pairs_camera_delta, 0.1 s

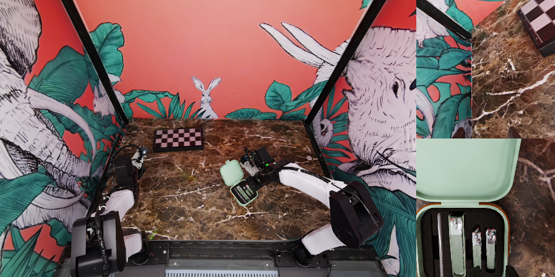R 197 202 879, -18 40 90, 82 -44 36, 19. L -342 97 874, -28 -39 88, 76 47 45, 34. Camera 880, 1 -63 -78

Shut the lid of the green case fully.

R: position x=+3 y=-1 z=-10 rotation rx=-1.0 ry=+0.5 rz=-0.4 grip=+1 | L: position x=+0 y=+0 z=+0 rotation rx=+0.0 ry=-0.1 rz=-0.1 grip=+1
